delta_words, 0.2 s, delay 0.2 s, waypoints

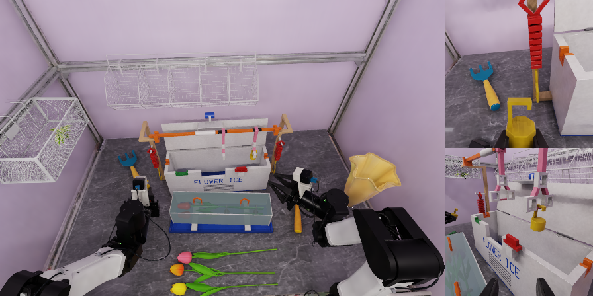R 166 622 415, -81 -9 58, 58 0 81, 35. L -264 672 407, -13 27 95, 99 13 9, 21. Camera 809, -1 74 67, 100 1 0

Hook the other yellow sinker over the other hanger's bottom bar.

R away 1 tipaway 0 open 1 L right 51 up 61 away 35 tipaway 17 cw 2 tipright 3 close 21
